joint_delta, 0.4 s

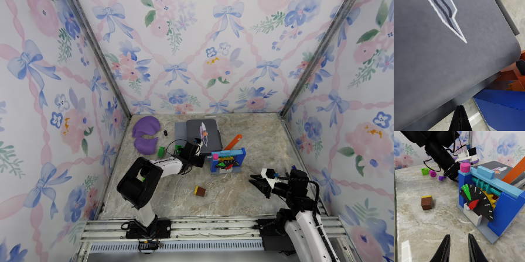R joints -8 28 12 -21 -63 -34, 180 -180 157, 49 83 -26, 86 -51 0, 23. L joints -33 99 48 3 9 -19, 342 49 62, 47 -51 -72, -39 -85 34, 0. Camera -116 85 900, 62 -1 -78, -1 -100 0

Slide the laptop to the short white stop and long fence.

R500500500500500500499 L508522515509512507500
